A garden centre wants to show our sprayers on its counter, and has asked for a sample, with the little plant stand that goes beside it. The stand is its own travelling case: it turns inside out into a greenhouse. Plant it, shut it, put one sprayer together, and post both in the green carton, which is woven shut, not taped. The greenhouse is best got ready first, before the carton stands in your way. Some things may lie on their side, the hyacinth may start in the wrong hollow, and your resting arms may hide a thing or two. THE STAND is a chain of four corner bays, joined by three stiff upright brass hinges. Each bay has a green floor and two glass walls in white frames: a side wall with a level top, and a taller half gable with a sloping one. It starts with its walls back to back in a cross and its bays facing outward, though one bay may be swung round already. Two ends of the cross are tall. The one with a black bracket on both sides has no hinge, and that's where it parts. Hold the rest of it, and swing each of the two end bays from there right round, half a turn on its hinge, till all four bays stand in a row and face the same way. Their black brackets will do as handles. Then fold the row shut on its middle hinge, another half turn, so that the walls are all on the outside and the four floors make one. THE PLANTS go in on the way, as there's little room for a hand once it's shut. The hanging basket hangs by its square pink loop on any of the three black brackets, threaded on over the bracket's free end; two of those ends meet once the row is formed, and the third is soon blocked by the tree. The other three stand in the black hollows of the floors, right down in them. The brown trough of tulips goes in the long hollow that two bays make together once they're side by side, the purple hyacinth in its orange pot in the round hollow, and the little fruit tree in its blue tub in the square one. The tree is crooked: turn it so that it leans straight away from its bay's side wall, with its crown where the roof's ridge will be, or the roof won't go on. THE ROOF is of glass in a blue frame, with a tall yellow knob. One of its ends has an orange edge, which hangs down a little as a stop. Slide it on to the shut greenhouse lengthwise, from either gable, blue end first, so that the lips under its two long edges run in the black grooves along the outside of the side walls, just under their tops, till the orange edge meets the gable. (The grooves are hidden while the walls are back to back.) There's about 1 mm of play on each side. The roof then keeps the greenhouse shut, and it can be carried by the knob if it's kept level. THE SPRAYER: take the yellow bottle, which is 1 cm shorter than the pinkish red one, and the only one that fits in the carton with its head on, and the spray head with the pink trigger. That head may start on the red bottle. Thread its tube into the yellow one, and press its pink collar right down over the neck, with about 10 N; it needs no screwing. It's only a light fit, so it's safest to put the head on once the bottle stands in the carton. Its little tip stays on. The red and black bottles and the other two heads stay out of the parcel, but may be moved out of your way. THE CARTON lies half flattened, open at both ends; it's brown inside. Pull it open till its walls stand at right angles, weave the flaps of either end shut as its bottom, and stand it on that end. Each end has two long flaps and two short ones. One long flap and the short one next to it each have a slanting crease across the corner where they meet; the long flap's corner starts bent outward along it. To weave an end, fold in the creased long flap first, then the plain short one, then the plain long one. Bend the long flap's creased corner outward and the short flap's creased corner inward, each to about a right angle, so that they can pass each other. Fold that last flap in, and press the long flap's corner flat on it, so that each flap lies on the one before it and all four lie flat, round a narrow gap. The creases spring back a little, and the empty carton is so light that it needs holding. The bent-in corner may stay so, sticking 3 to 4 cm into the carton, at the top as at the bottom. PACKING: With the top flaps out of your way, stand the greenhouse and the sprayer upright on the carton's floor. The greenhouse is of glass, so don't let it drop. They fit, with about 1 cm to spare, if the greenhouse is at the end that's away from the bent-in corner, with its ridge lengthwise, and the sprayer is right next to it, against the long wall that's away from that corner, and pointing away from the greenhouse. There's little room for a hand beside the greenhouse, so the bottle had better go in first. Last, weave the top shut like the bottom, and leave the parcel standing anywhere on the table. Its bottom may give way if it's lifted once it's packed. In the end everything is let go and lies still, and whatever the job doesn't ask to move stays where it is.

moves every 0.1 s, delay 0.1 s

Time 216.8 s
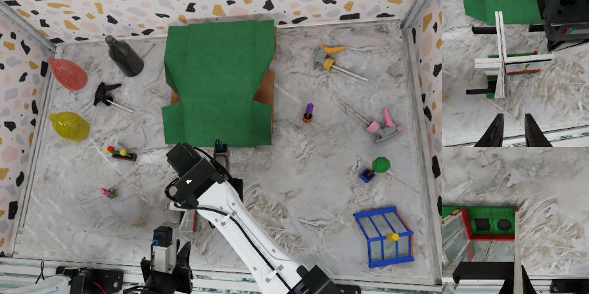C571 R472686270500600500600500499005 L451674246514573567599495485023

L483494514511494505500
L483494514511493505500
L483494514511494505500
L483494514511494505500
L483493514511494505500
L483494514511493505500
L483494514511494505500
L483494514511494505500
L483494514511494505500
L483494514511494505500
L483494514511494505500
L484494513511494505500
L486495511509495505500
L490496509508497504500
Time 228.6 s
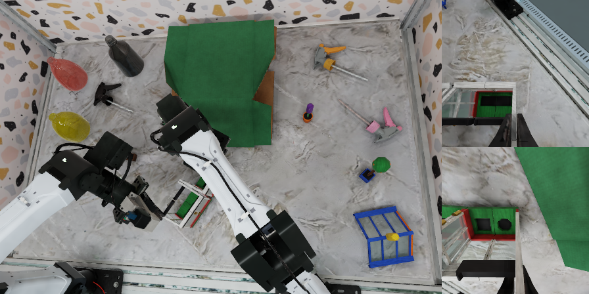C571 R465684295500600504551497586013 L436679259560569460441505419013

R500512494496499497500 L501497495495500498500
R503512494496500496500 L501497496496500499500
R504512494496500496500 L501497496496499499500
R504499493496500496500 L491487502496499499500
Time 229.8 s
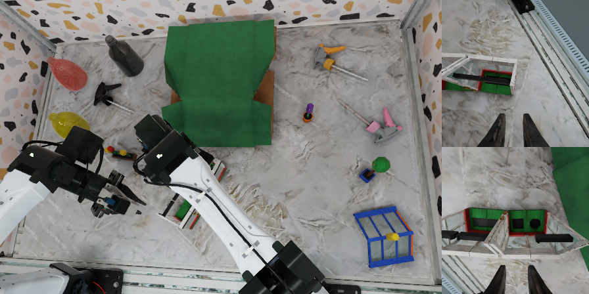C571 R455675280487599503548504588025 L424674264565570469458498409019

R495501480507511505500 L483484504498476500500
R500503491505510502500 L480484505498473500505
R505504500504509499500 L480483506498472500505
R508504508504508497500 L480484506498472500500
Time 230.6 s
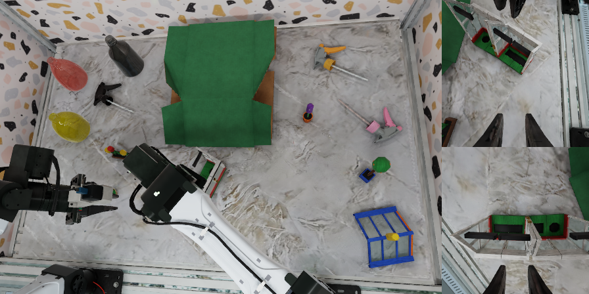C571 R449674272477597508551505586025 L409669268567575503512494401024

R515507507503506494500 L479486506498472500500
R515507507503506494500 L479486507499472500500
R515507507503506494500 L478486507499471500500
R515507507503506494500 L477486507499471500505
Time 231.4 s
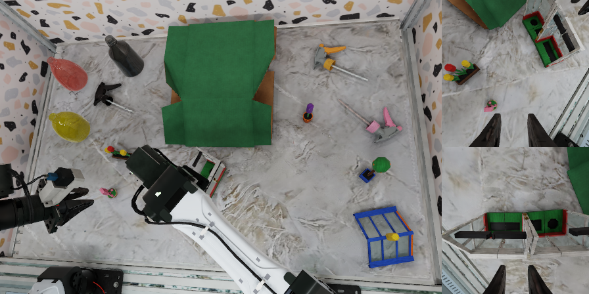C571 R452676272481598509554502584025 L394665271550580533563492423029

R504498504 L475485509501471501500
R504499503 L474483510502471501500
R504499503 L474481511504471502500
R504499503 L473478512505471502500
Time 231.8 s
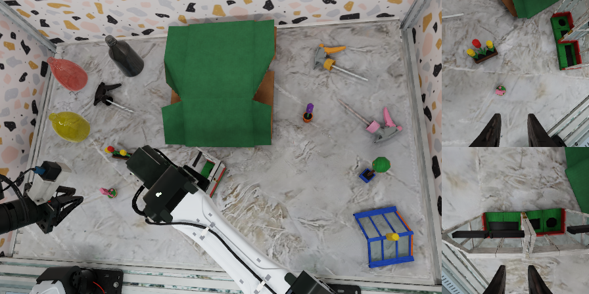C571 R452675272482598510555502584025 L387665272538584540580492441029

R504499503 L473476513506471502500
R504499503 L472475513506470503500
R503499503 L473476512506471503500
R503499502 L479477511507478502500
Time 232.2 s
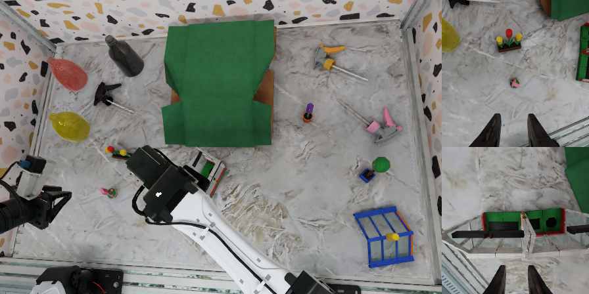C571 R452675272482598510555502584025 L378663274519587546595496468029

R502499501 L483478510507481501500
R502499501 L485479510507483501500
R502499501 L486479510507484501500
R502499501 L487480510507486501500
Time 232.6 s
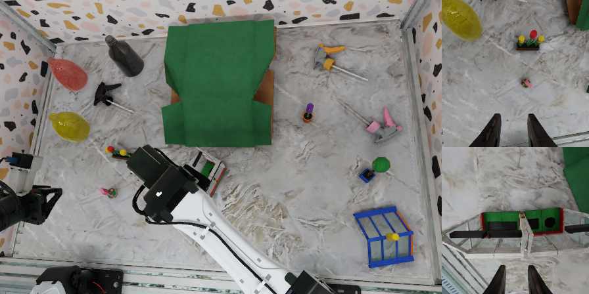C571 R452675272482598510555501583025 L373662275508587548599499484029

R502499500 L491481509507489500500
L492482509507490500500
L492481509507490500500
L491481509507490500500
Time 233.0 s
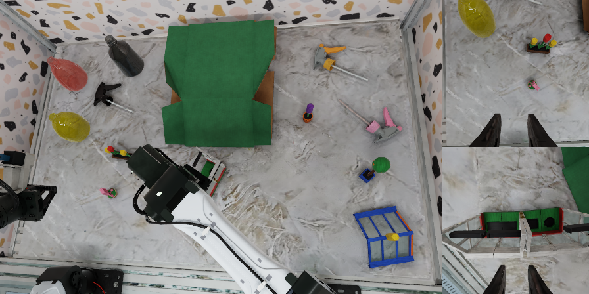C571 R452675273482598510555501583025 L370661276502587548600501494029

L493482509507492500500
L497483508507495499500
L499483507507497499500
L500483507507498499500
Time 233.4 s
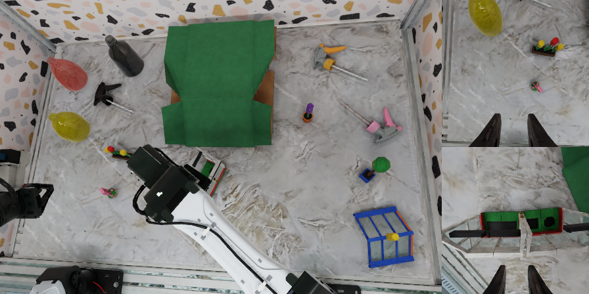C571 R453675272482598510555501583025 L369661276499588548600502499029

L500483507507498499500
L500484507507499499500
L501484506507499499500
L501484506507499499500
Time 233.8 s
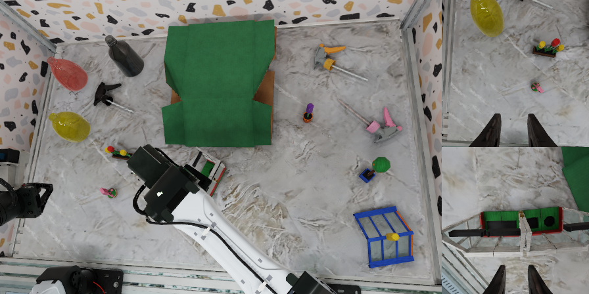C571 R453675272482598510555501583025 L368661276498588548600502500029

L501484506507499499500
L501484506507499499500
L501484506507499499500
L501486506506500499500
L501489504505500499500
L501493503504500500500
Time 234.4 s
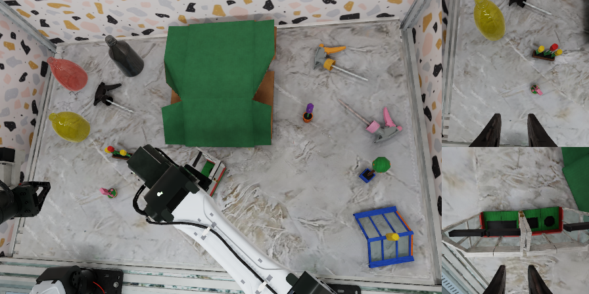C571 R453675272482598510555501583025 L368658277498586551600502501029

L501495502503500500500
L501496503
L500496503
L500496503
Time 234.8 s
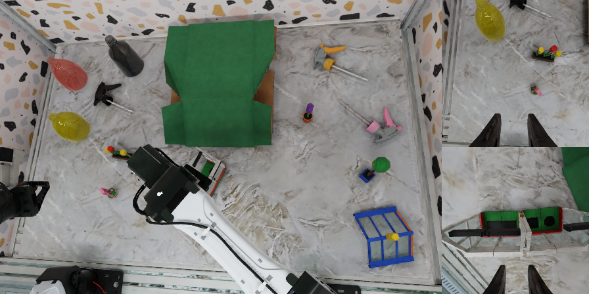C571 R453675272482598510555501583025 L368658277498586552600501502029

L500496502
L500496502
L500496503
L501496502
L501496502
L500497502
L500496503
R500505505500498500500 L500496503
R501509510501495500500 L501496503
R499515512501494499500 L500496502
R497519511501494499500 L500496502
R494519508501494500500 L500496502
R493521506500496499500 L501496503
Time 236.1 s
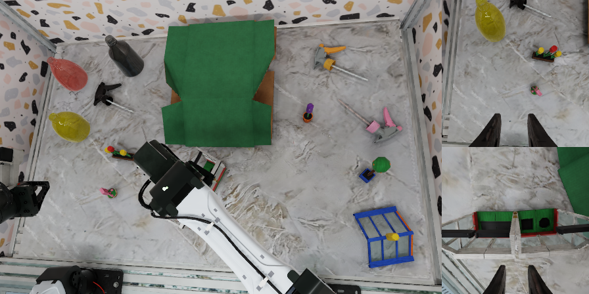C571 R454677275482598511552500585025 L368658277498586552600501502029

R493520505499497499500 L501496503
R492519505 L500497502
R493520504 L500497502
R493521503 L500497502
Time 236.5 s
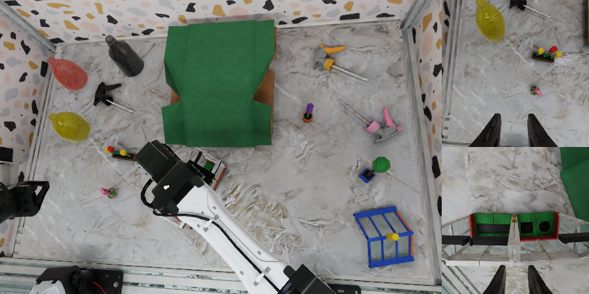C571 R454680276482598512551499586025 L368658277498585552600501502029

R493520503 L500497502
R494517503 L500497502
R494514502 L500497502
R495512502 L500497502
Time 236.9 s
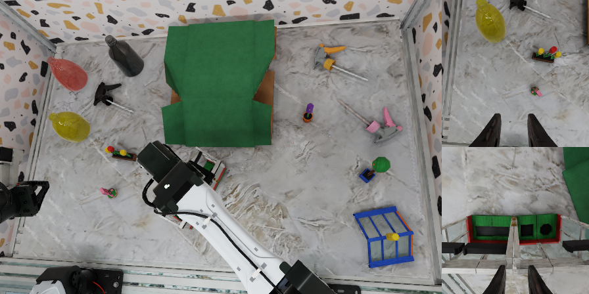C571 R453682276482598512551499586025 L368657277498585552600501502029

R496512501 L500497502
R496512501 L500497502
R496512501 L500497502
R496512501 L501498501
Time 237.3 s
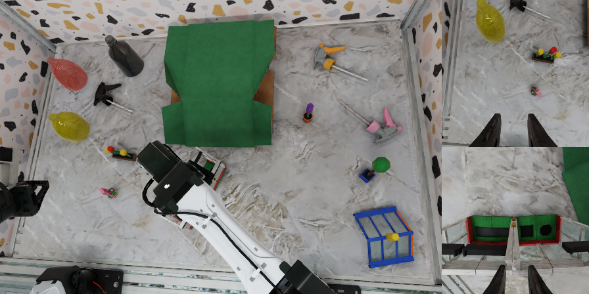C571 R453682277482598512551499586025 L368657278498585553600501502029

R496512501
R496512501
R497510500
R498506500
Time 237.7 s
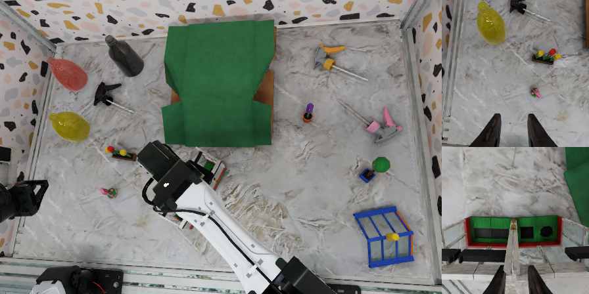C571 R452685277483598511550499586025 L368657278498584554600501502029

R498502499
R498500499
hold
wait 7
R499500499500500501475
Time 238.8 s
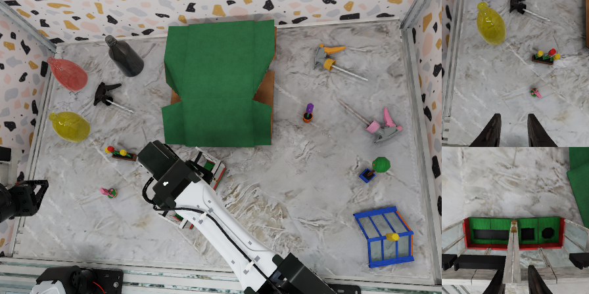C571 R452685277483598510550500587026 L368657278498584554600501502029

R500500500500500501475
R501500501501500500489
R501500501501500500491
R501500501501500500491
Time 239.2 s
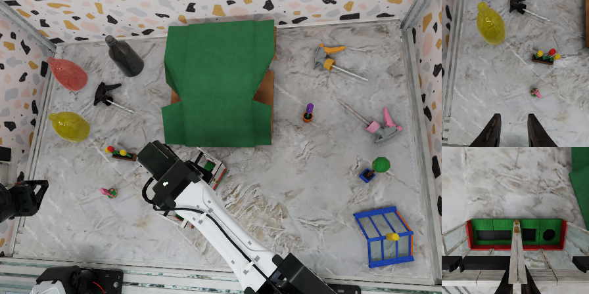C571 R452685277482598509550501587010 L368657278498584554600501502029

R501500501501500499491
R501493501501502499491
R501486500501503500491
R502483500501510499491
R501480500501516500491
R500481501502521501491
R497482502503524502491
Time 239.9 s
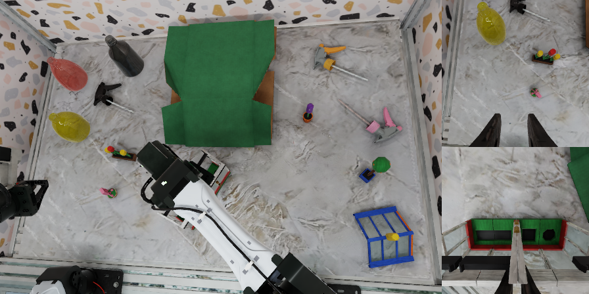C571 R453685275486599508558501582010 L368657278498584554600501502029

R495482504504525503491
R495482505505526503491
R495482505505527503491
R495483505505527503491
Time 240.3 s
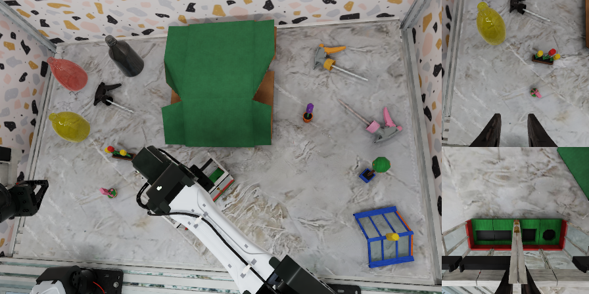C571 R453685274489599510572501569010 L368657278498584554600501502029

R495483506505527503491
R495483506506527503491
R496483506506528503491
R496483506506528503491
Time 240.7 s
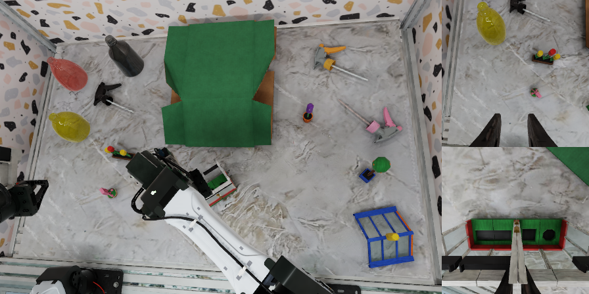C571 R452685273492599512586500551010 L368657278498584554600501502029

R497482506506528503491
R497482507506527503491
R497483507506527502491
R498483506506527502491
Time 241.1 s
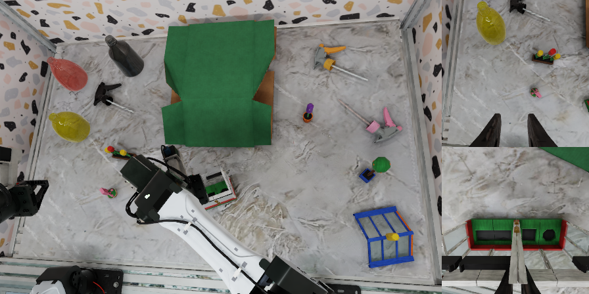C571 R451684273496599514596500527010 L368657278498584553600501502029

R498486506506527502491
R499487505506527501491
R499490506506521501491
R500492507507515501491
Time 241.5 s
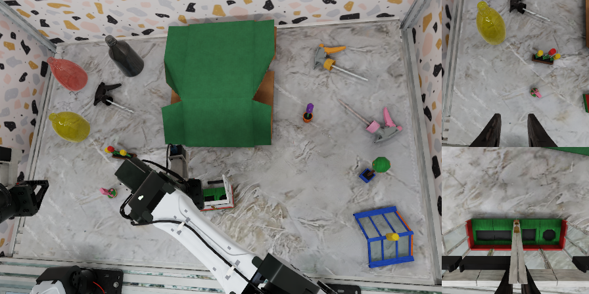C571 R450685272499599515600500508010 L368657278498585553600501502029

R501495508507510501491
R502497509507507500491
R503499508506505500491
R503499507506504500491
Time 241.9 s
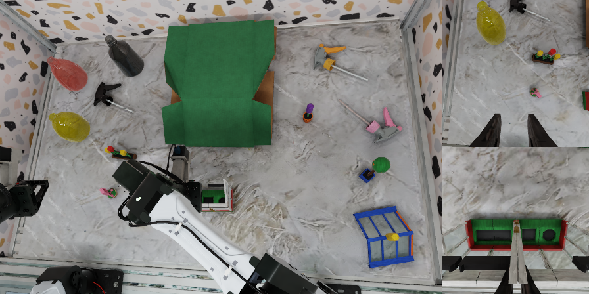C571 R450685272500599515600501500010 L368657278498585553600501502029

R503499507506504500491
R502499507505504500491
R502499508505504500491
R502499507505504500491
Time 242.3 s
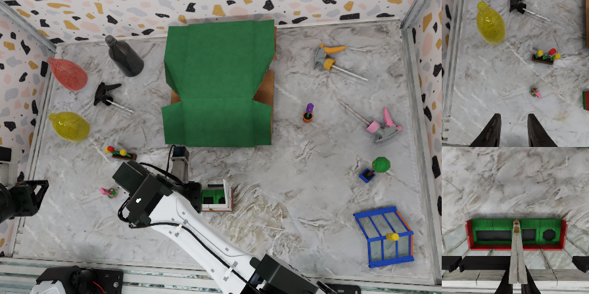C571 R450685272500599516600501500010 L368657278498585553600501502029

R502499507505504500491
R502499507505504500491
R502499507505504500491
R502499507505504500491
R502499507505504500491
R502499507504503500491
R502498507504502499491
R502498506503501499491
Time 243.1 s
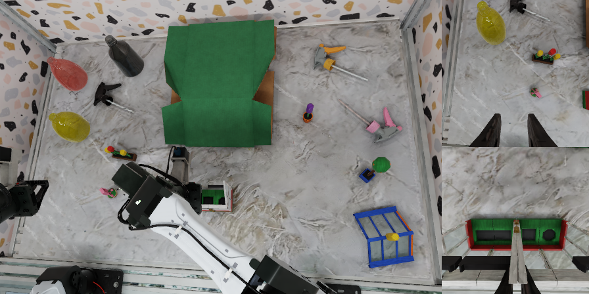C571 R450685272500598518600501498010 L368657278498585553600501502029

R502498506503501499491
R502498506503501499491
R502498506503501499514 L502505500498505501500
R502498506503501499513 L505511500497510501500
R502484502503500499511 L509518501494517503505
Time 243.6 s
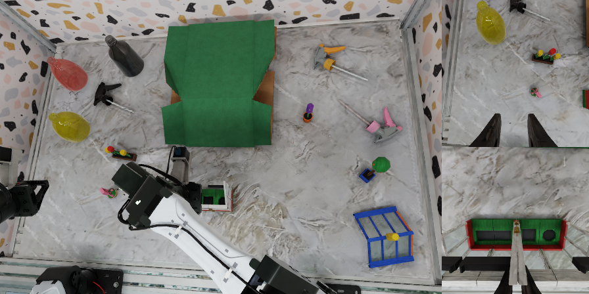C571 R449685273500598520600501497021 L369658278499585553600502500029

R503470495 L511523502492522504505
R509458499500503500500 L512523503492523504505
R516452504499505500500 L512521503493522504500
R523456505498507498500 L512518502494521503500
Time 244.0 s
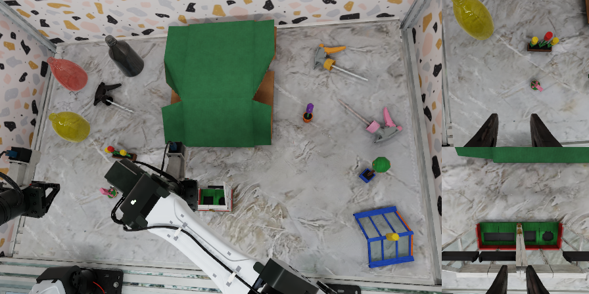C571 R449676275498597523600503496022 L371665277504589545598505481035

R533464511498510497507 L511516502495520503500
R539472514497512496507 L511517502494519502500
R543478517497513496500 L511517502494519502500
R533482510497509497500 L509513502496515501500
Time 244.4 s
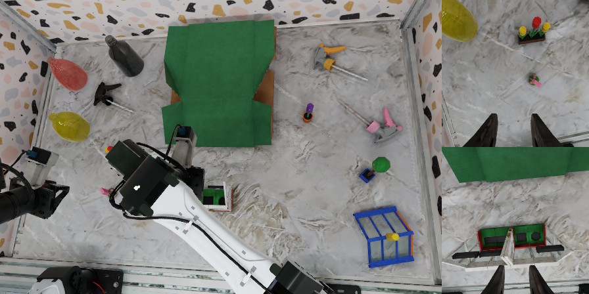C571 R458667282502597523599502483028 L374670278508592539593507465035

R531484511498510498500 L509513501496515501500
R532486513498511498500 L509514500495516501500
R537485519499513499500 L511517500494518502500
R530487515499510499500 L509514500495514501500
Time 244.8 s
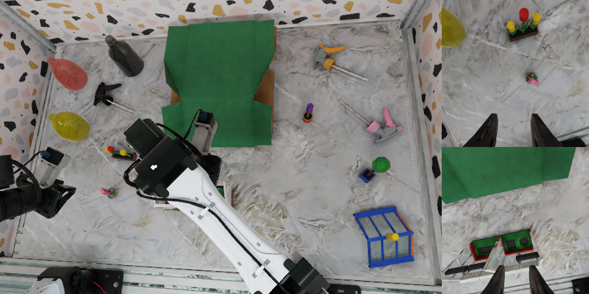C571 R467664288505597522596501471028 L376674278510594533588508453035

R530491514499510499505 L509514500495515501506
R530492515499511499505 L509514500495515501506
R534492519499513499500 L510518500493517501500
R528493515499510499500 L509515498494514500500
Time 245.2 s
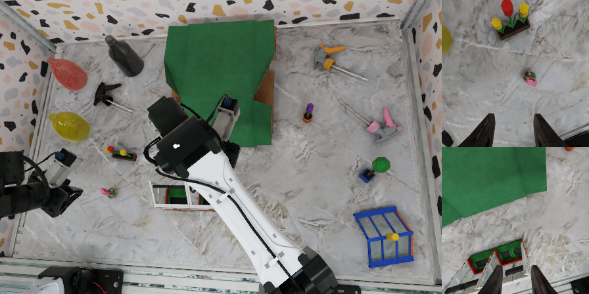C571 R476662294508597523592501461032 L377677278511595529582508443041

R527496515498510499500 L509514498494514501500
R528498516497511499500 L509514498494515501500
R533499521498513499500 L510518498493517501500
R527499515498510499500 L507515498494514501500
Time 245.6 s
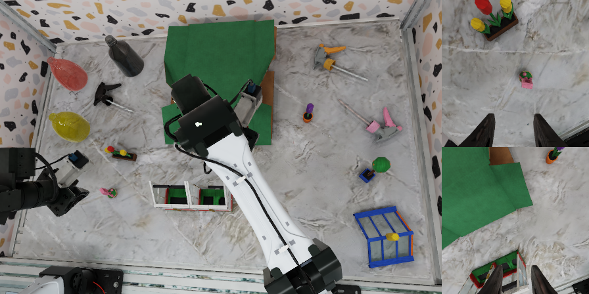C571 R486662302512597522585502448032 L380682278512597522572507431041

R527500513498510499500 L507515497494514501500
R527500516498511500505 L508514497494515501500
R532501521499513500500 L509518497492516502500
R527501515498511500500 L507515496493513501500
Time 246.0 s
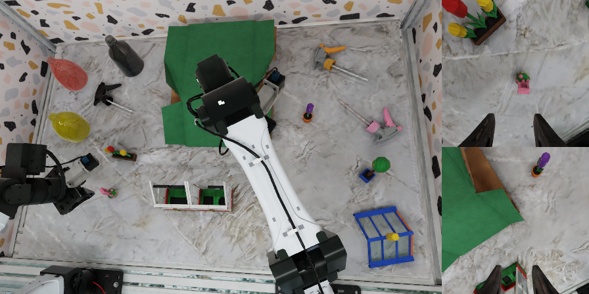C571 R494662308514597521579501439036 L381685279513598517564505424041

R527503514498510499500 L505513496494511501500
R526504516498511500500 L503510496495510501500
R531506520499513500500 L504511496494510501500
R526505514498510500500 L503510495495508501500
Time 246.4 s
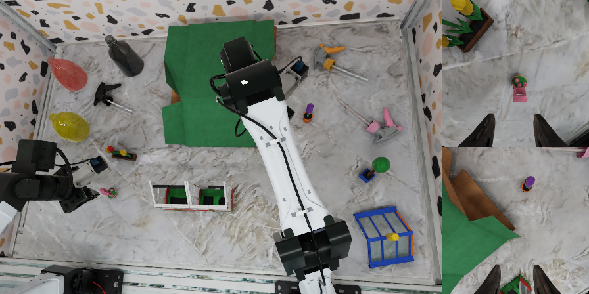C571 R505665316517597519569502428037 L383688279513598512555503417041

R526508514498510499500 L502507495496506501500
R524509516499510500500 L501504495496504500500
R528513520499512500500 L501504495496503500500
R523511514499510500500 L500503495496502500500
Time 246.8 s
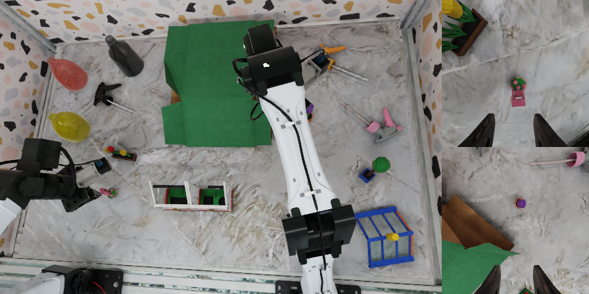C571 R513669321520597516561501420037 L384689279512599511553503415041

R522514513499509500500 L500503495496502500500
R517515512500508500500 L500503494496502500500
R516517513500507500500 L500503495496502500500
R515519513500507500500 L500503495496502500500
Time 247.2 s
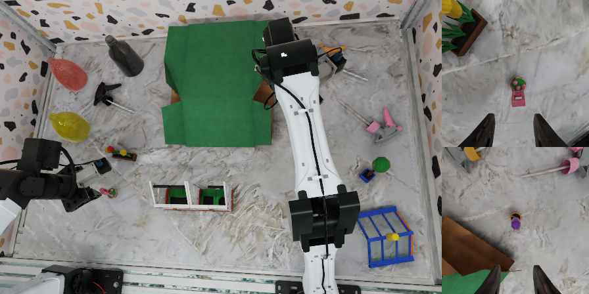C571 R520674326522597514553501415037 L384689279512599511552503415041

R513516509499506500500 L500503495496502500500
R508515505499504500500 L500503495496502500500
R505514501 L500503495496502500500
R503514500 L500502495497501500500
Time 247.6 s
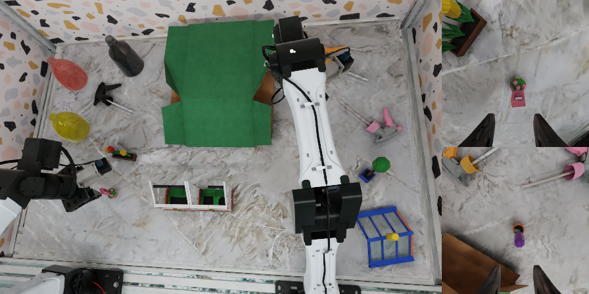C571 R523678329523596514549502413037 L384690279512599510552502414041

R504511500 L501501496
R504509500499502500500 L500500497
R504509500 L501500497
R504509499 L500500497
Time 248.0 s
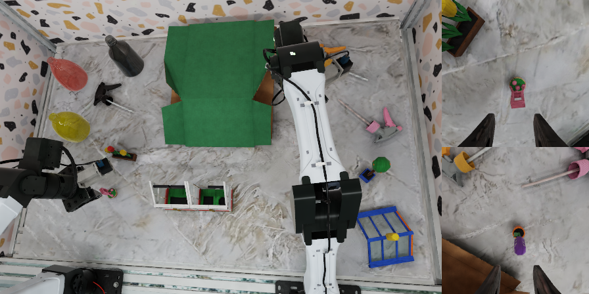C571 R524682329523596514548501412037 L384690279512599510551502414041

R504508498 L500500497
R504506497 L500500497
R503502497 L501500497
R502500497 L501500497
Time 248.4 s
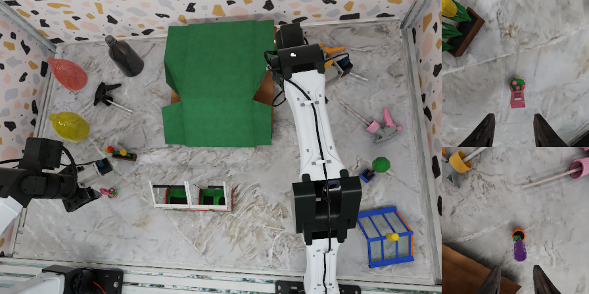C571 R524683330523596514547501412037 L384690279512599510551502414041

R502500497 L501500497
R502500496 L501500497
R502500496 L501500497
R502500496 L500500497
R502500496
